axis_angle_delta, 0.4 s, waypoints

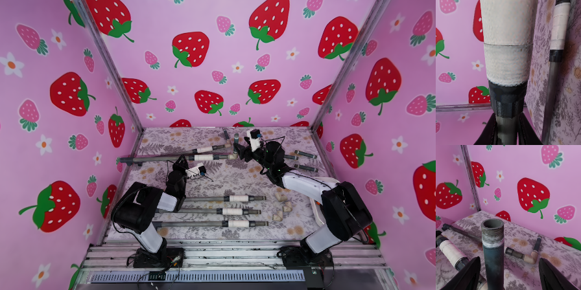R 425 -54 243, 77 63 -10, 63 -78 -7, 67. L 407 230 144, 100 2 -7, -7 0 -100, 22. Camera -133 45 894, 64 1 -77, -1 -100 -2

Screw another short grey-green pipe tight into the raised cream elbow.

right position: -0.9 1.5 0.0; rotation: 0.04 -0.18 0.98 10.8; gripper: 6.8
left position: 0.0 -0.1 0.8; rotation: -0.32 -0.95 0.00 1.6; gripper: 0.0
